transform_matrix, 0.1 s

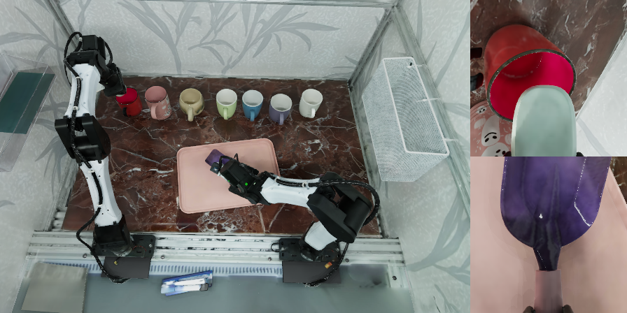R 249 -68 54, 60 16 -78, 76 -43 49, 16. L 548 379 159, 41 -6 -91, 86 35 37, 38. Camera -163 -46 989, 46 -1 -89, 2 -100 2
right matrix: 0.256 0.759 0.599 0.249 0.890 -0.426 0.159 -0.068 0.376 0.492 -0.785 0.054; gripper: 0.016
left matrix: -0.292 0.865 0.409 0.548 0.936 0.345 -0.062 0.379 -0.195 0.365 -0.910 0.159; gripper: 0.038

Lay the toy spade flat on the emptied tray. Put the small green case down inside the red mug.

right matrix: 0.244 0.758 0.605 0.251 0.887 -0.427 0.177 -0.063 0.392 0.493 -0.776 0.057; gripper: 0.000
left matrix: -0.267 0.853 0.447 0.556 0.941 0.331 -0.070 0.381 -0.208 0.402 -0.892 0.162; gripper: 0.000
